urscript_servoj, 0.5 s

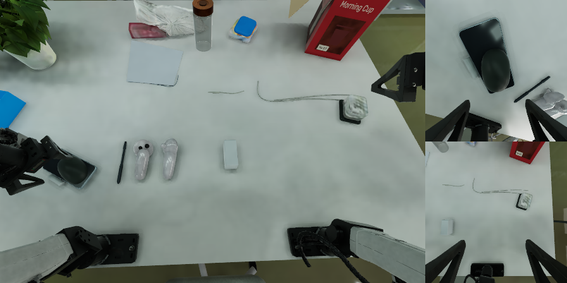R joints -12 76 99 -83 -5 -11, 278 -351 317, 51 -1 -86, 1 -100 2, 94. L joints 36 83 59 -65 7 -9, 205 432 93, 8 -10 -99, 70 -70 13, 88. Camera 67 10 559, 40 -3 -91, -3 -100 1
servoj([-0.2050, 1.3288, 1.7287, -1.4441, -0.0907, -0.1970]) # right
rq_move(0) # right
servoj([0.6307, 1.4517, 1.0257, -1.1391, 0.1292, -0.1558]) # left
rq_move(16) # left

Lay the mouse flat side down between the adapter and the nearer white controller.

servoj([0.5257, 1.5464, 1.0717, -1.1013, 0.0087, -0.2958]) # left
rq_move(15) # left
